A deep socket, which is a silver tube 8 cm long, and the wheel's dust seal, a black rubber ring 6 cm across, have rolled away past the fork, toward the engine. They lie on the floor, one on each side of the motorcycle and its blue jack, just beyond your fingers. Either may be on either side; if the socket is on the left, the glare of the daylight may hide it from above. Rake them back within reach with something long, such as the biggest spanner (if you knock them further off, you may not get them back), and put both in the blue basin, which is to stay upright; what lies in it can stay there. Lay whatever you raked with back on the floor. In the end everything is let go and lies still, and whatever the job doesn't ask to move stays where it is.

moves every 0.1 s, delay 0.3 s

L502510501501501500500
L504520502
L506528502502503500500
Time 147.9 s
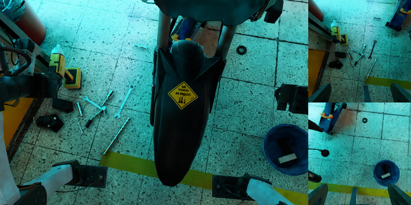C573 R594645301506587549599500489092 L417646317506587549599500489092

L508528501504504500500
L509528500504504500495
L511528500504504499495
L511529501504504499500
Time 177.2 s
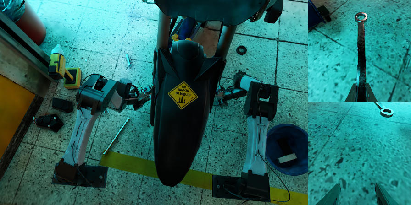C573 R561780339420559495495501600054 L488776342572566522530499405015

L537508492501514498490
L534510491501513499490
L530509492501512499490
L523507494501509499490
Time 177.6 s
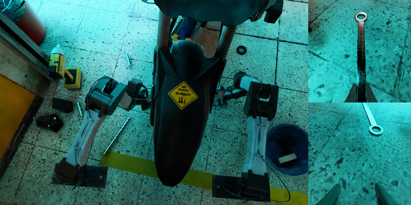C573 R561780339420559495495501600054 L500779339573567513519498402015

L516509497501507498490
L509511499501505498490
L506513498500504499490
L505510497499504499490
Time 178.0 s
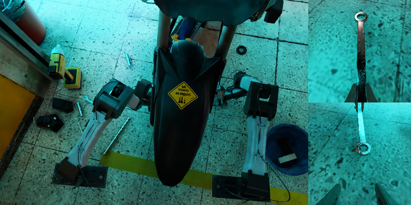C573 R561780339420559495495501600054 L509782337574567506509499400015

L505507499500503498490
L505505500500503498490
L505506499500503498490
L505507500501503498490
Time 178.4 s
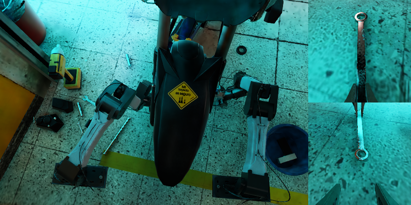C573 R561780339420559495495501600054 L509787336574567505508498400015

L505505500501503498490
L505503500501503498490
L505501500501503498490
L504501499501503498490
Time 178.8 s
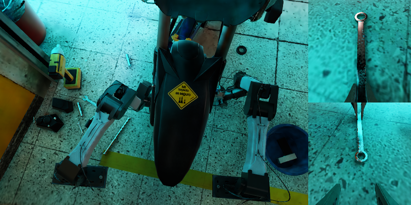C573 R561780339420559495495501600054 L509789336574567504508498400015

L504501498501503498490
L504501499501503498490
L504502498500503499490
L504501498500503499490
L504501498500503499490
L503501498500503499490
L503501498500503499490
L503501498500503499490
L503501498500503499490
L503501498
L503501498
L502501498
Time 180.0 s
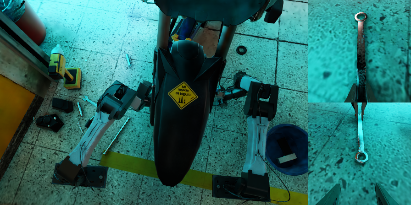C573 R561780339420559495495501600054 L510789337574567504507499400015

L501502498
L501502498
L500502498
R490503500 L500502498500500500540
